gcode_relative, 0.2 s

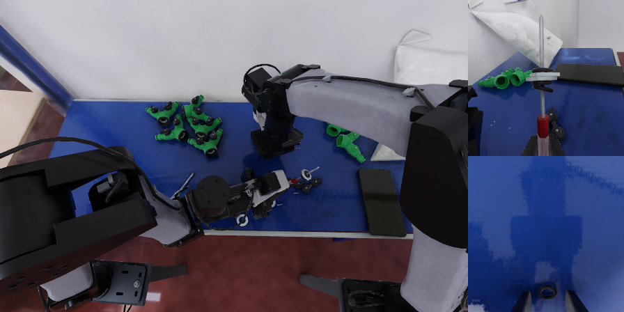R 322 -64 16, 0 -1 -100, 38 -93 1, 30. L 219 -90 79, 38 -91 -13, -92 -37 -13, 10. Camera 58 0 549, 43 6 -90, 7 -100 -4

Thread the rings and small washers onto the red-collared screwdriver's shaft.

T1 G91 G1 X0.8 Y0.1 Z0.8 A0.0 B0.0 C0.0 S30.4
T2 G91 G1 X0.0 Y0.0 Z0.0 A0.0 B0.0 C0.0 S0.0
